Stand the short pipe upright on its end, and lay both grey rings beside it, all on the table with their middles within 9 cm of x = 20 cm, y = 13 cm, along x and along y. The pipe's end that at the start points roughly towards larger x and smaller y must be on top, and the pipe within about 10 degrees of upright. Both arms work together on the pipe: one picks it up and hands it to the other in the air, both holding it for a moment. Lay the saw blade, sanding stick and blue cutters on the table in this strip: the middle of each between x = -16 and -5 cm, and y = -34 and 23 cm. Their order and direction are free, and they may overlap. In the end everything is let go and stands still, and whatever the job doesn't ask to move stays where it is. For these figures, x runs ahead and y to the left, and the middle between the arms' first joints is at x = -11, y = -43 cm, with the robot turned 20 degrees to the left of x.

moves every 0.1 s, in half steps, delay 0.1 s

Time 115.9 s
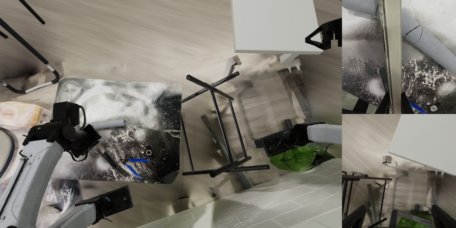C576 R609610338483588544594502533095 L423668260500600499571500570018

L458530433500466502490
L460536434500466502490
L463538440502468502490
L473530459502476502490
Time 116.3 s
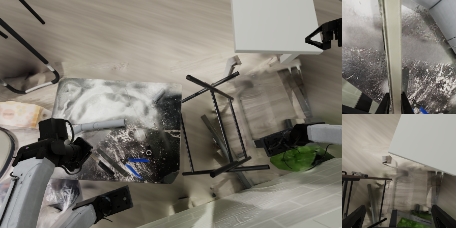C576 R609610338483588544594502533095 L417672249500600499557501582018

L480532468502482502490
L481534476502486502490
L483536476500486502490
L488534481500490502490
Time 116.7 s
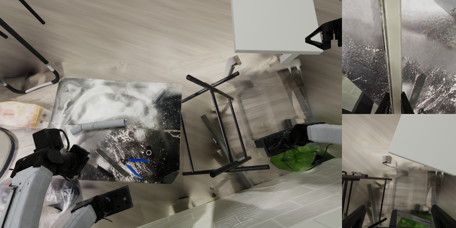C576 R609610338483588544594502533095 L413677243501600499548501588018

L493532489
L493530491
L495530491
L495528493
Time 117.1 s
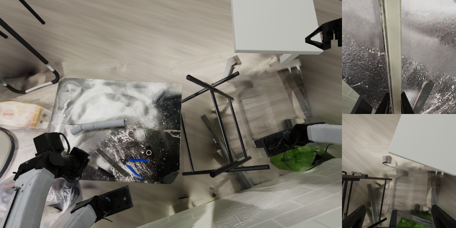C576 R609610338483588544594502533095 L412680242500600501545500590018

L497530492
L499530490
L499526490
L499522490
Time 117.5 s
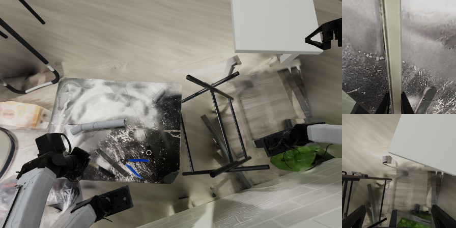C576 R609610338483588544594502533095 L412683242500600501544499590018

L499518490498498500517
L501516488498498500517
L501514488496498498513
L501512488
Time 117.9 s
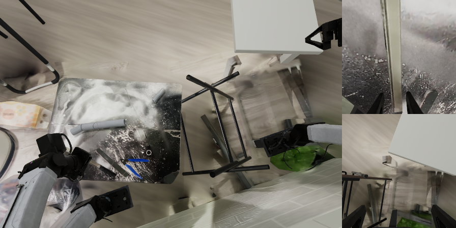C576 R609610338483588544594502533095 L412684242499600501544499590033

L501512488
L503510490
L503508492
L500504496
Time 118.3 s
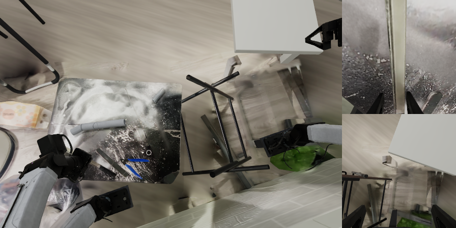C576 R609610338483588544594502533095 L412685241500600500543500590033

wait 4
L500496498
L500490498
L500480498
L500468500
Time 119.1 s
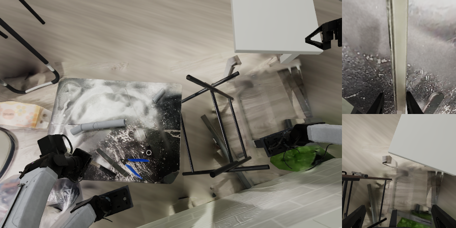C576 R609610338483588544594502533095 L412685241501600499544501590033

L506456503500504502500
L511448509502506502500
L531454510502512502500
L552464510500516502500
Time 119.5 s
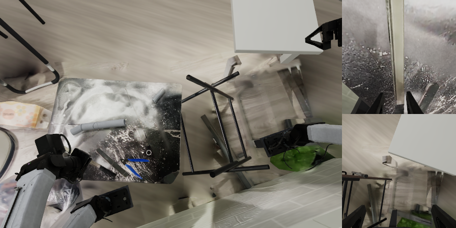C576 R609610338483588544594502533095 L413681241500600500546500589033

L570474510500520500500
L576480513500518500500
L578484513500518502500
L580486515500516502500
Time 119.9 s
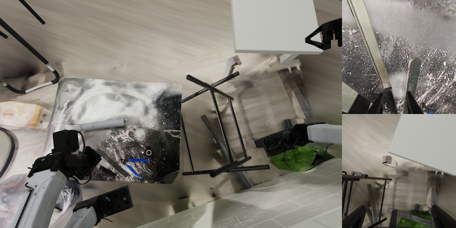C576 R609610338483588544594502533095 L426678243500600499561501579033

L580486515502516502506
L579484517502514502506
L579484521502514502500
L581486523502514500500
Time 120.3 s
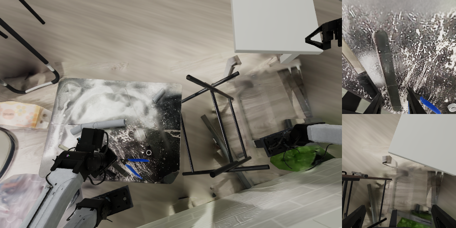C576 R609610338483588544594502533095 L438678244500600499571501570038

L581488523502514500500
L581488525504516500500
L586486528506516499500
L588486530506518499500
